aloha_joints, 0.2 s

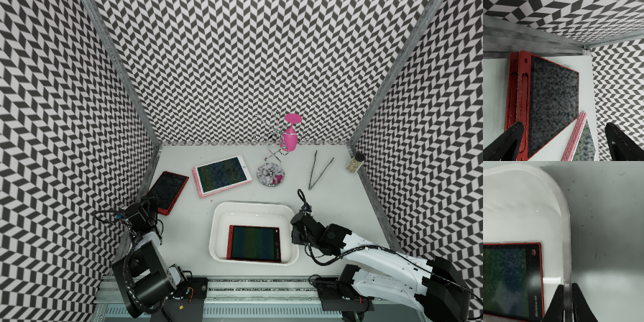R joints 50 62 34 -37 12 53, 184 -147 73, 42 16 -89, -7 -98 -21, 8. L joints 35 74 20 26 13 -64, 307 473 100, 83 30 -47, 53 -14 84, 80. Camera -108 69 910, 63 1 -78, 0 -100 -1
[0.609, 1.290, 0.346, 0.452, 0.219, -1.111, 0.87, 0.866, 1.089, 0.589, -0.640, 0.216, 0.930, 0.09]

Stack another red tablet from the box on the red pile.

[0.589, 1.104, 0.528, -0.017, 0.240, -1.050, 1.00, 0.880, 1.097, 0.581, -0.661, 0.134, 0.866, 0.00]
